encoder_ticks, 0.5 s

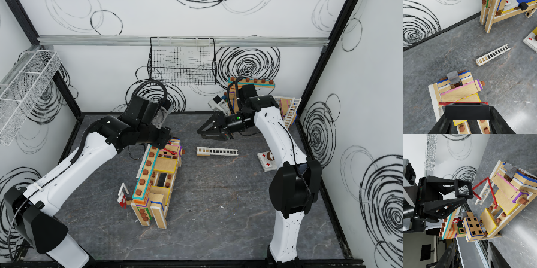R joints 12 112 112 -73 -67 3, 365 -70 301, -6 92 -39, 30 -35 -89, 36. L joints -34 96 98 -51 -3 -3, 376 64 286, 59 -34 -73, -50 -86 -1, 42. Camera -131 -49 897, 64 -2 -77, -1 -100 1
2181,3318,3326,1219,1289,2085,36,1664,3137,3168,1471,2010,2014,42

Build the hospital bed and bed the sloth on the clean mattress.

2248,3196,3059,1331,1374,2120,36,1656,3055,3079,1512,1987,1991,0
